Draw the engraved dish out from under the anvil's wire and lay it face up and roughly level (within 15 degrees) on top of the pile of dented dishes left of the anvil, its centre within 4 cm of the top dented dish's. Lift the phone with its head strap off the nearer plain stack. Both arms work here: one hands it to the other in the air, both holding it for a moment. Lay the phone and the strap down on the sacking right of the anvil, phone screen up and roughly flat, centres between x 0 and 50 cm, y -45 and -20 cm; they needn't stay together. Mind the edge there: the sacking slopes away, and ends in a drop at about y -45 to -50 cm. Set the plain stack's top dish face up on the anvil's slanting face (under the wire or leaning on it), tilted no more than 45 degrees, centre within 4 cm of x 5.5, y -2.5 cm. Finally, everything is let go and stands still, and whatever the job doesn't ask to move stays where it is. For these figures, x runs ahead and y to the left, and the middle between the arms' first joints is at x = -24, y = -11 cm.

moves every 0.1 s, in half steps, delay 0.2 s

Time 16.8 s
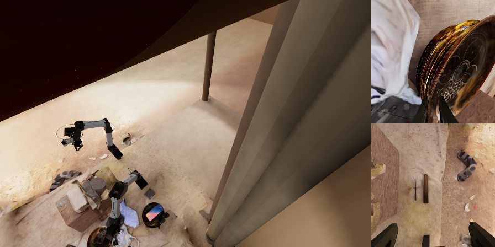C548 R244841481463587467431499573092 L339938325451585480425447461017

L502506503
L502504503
L504504502
L504504502
L504504502
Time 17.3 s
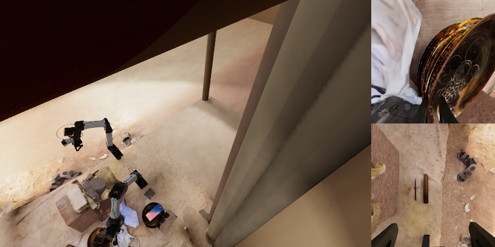C548 R244841481463587467431499573092 L339938326452585481424448461017

L504504502
L503502501
L504502502
hold
L513482506
L525462511
L535426516498500501507
L542388515492500502507
L557344512484504500516
L564324513480508498513
L598354515474528481520
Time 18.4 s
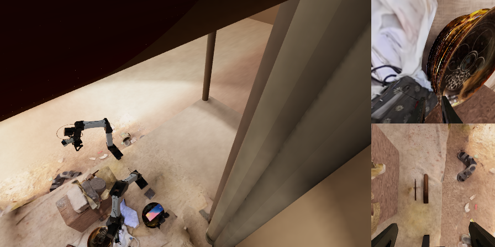C548 R244841481463587467431499573092 L344932331454588486423453457026

L628390514467546461514
L655434509464566445517
L670454507464582433511
L674456514470596432516
L676454524481606430511
